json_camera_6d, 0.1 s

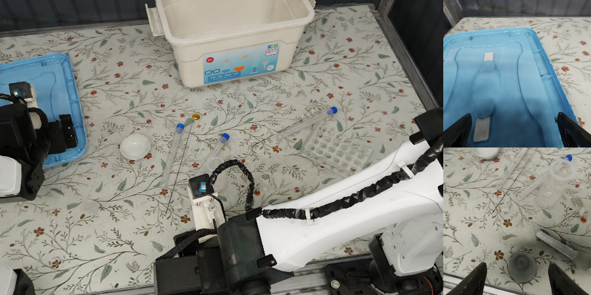R -24 144 652, -24 -11 96, 94 -27 21, 63. L -383 -52 826, -24 -45 86, 97 -16 18, 91. Camera 711, 0 -55 -84
{"right": {"position": [-0.024, 0.144, 0.652], "rotation": [-0.238, -0.957, -0.165, 0.940, -0.270, 0.207], "gripper": 0.063}, "left": {"position": [-0.383, -0.052, 0.826], "rotation": [-0.057, -0.876, -0.478, 0.970, -0.162, 0.181], "gripper": 0.091}}

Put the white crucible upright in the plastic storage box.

{"right": {"position": [-0.021, 0.143, 0.653], "rotation": [-0.251, -0.953, -0.171, 0.942, -0.281, 0.182], "gripper": 0.062}, "left": {"position": [-0.383, -0.052, 0.826], "rotation": [-0.057, -0.876, -0.478, 0.970, -0.162, 0.181], "gripper": 0.091}}
